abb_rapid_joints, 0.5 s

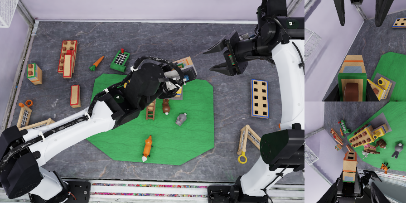R joints 0 107 115 -85 -46 47, 374 -177 275, 16 73 -67, -61 -46 -65, 52. L joints -51 98 74 0 -11 36, 360 -81 237, 72 -57 -39, -67 -44 -60, 31. Camera -1 -28 863, 38 3 -93, 3 -100 -2
T_ROB_R: MoveAbsJ [0.3,106.7,114.9,-85.1,-46.1,47.3], vmax, fine, tool0;
T_ROB_R: g_MoveTo 51.7;
T_ROB_L: MoveAbsJ [-50.8,97.8,74.3,0.3,-11.5,36.4], vmax, fine, tool0;
T_ROB_L: g_MoveTo 31.0;

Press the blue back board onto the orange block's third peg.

T_ROB_R: MoveAbsJ [2.7,106.5,111.1,-80.0,-46.8,50.9], vmax, fine, tool0;
T_ROB_R: g_MoveTo 51.5;
T_ROB_L: MoveAbsJ [-52.9,100.5,72.0,11.1,-13.0,40.1], vmax, fine, tool0;
T_ROB_L: g_MoveTo 0.0;
